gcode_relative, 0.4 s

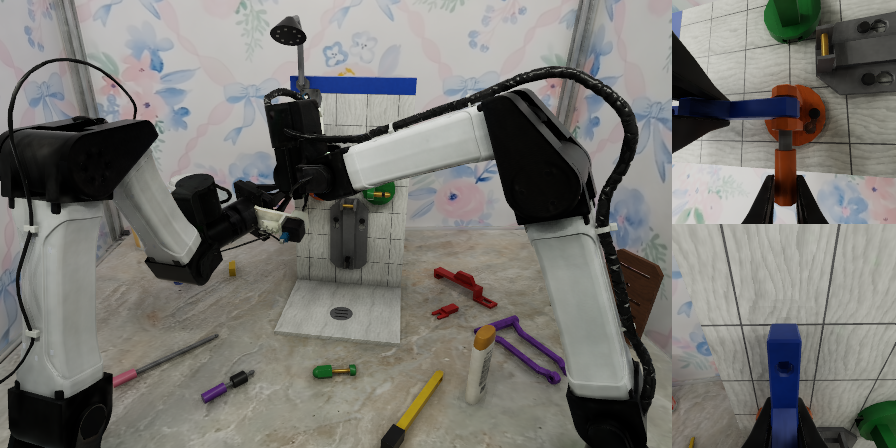R 430 31 294, 98 -17 -10, -17 -99 -1, 14. L 430 92 226, 71 -68 19, 23 -4 -97, 14. Camera -317 18 484, 92 -2 -40, -2 -100 1

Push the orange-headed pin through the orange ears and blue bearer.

T1 G91 G1 X4.9 Y-1.6 Z0.5 A0.4 B2.7 C0.2 S0.0
T2 G91 G1 X13.8 Y15.0 Z2.9 A-0.7 B0.1 C4.8 S0.0
